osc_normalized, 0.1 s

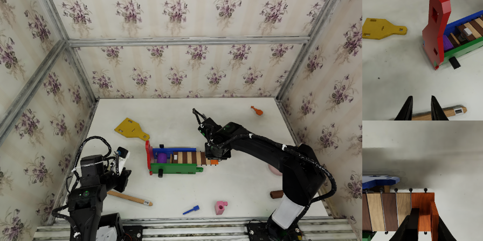R 291 -101 99, 24 -1 -97, -2 -100 1, 33. L 199 267 153, 65 -30 -70, -43 -90 -2, 25. Camera -149 59 875, 64 -2 -77, -2 -100 0

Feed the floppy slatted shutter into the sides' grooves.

[0.002, 0.039, -0.001, 0.000, 0.000, 0.000, 0.58, -0.002, -0.004, -0.001, 0.000, 0.000, 0.000, 0.47]
